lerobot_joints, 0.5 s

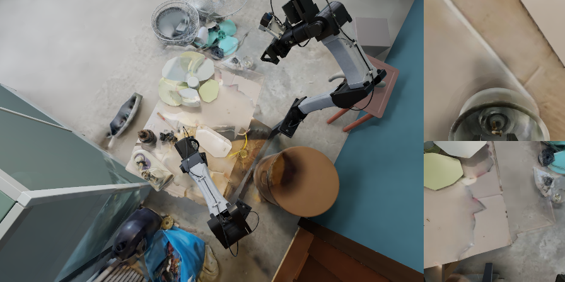R joints -14 77 98 -84 -7 -11, 275 -357 302, 46 1 -89, -1 -100 -1, 92. L joints -26 103 72 -54 1 20, 308 159 59, 8 -5 -100, -72 -69 -2, 20. Camera 212 169 974, 9 -14 -99, -85 -53 0
{"right_j1.pos": -13.9, "right_j2.pos": 77.2, "right_j3.pos": 98.1, "right_j4.pos": -84.1, "right_j5.pos": -6.6, "right_j6.pos": -11.2, "right_grip.pos": 100, "left_j1.pos": -25.7, "left_j2.pos": 103.0, "left_j3.pos": 72.2, "left_j4.pos": -53.8, "left_j5.pos": 0.9, "left_j6.pos": 20.4, "left_grip.pos": 22}

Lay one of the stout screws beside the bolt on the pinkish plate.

{"right_j1.pos": -13.9, "right_j2.pos": 77.2, "right_j3.pos": 98.1, "right_j4.pos": -84.1, "right_j5.pos": -6.6, "right_j6.pos": -11.2, "right_grip.pos": 100, "left_j1.pos": -25.3, "left_j2.pos": 102.8, "left_j3.pos": 71.3, "left_j4.pos": -53.6, "left_j5.pos": 0.0, "left_j6.pos": 20.0, "left_grip.pos": 21}
